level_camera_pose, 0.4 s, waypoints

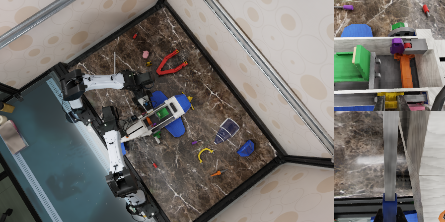R -251 1255 89, -5 100 0, 52 2 -85, 13. L -96 1234 198, 36 67 -65, -87 -1 -49, 14. Camera 1346, 0 99 15, 100 0 0
R437814272495600500552502415013 L476809299536567435413499451014

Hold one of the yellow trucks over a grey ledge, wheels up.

R437814272495600500552502415009 L476808299536567435413499451000
